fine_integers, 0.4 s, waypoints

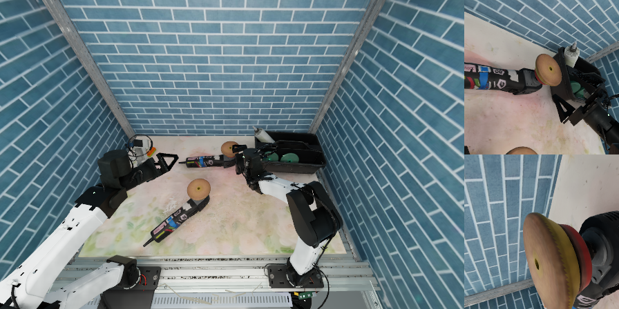R 479 -88 157, 86 37 -36, -33 -16 -93, 92. L 338 173 285, 76 -54 -36, -16 -69 70, 92. Camera -55 -56 798, 64 -2 -77, -1 -100 1
47887,-8850,15740,-16985,11022,-7691,9211,33804,17305,28459,20937,2417,10715,9236

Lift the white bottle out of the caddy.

46448,-13373,20788,-17998,10030,-8769,9239,34177,15101,30081,19567,5209,11366,9280
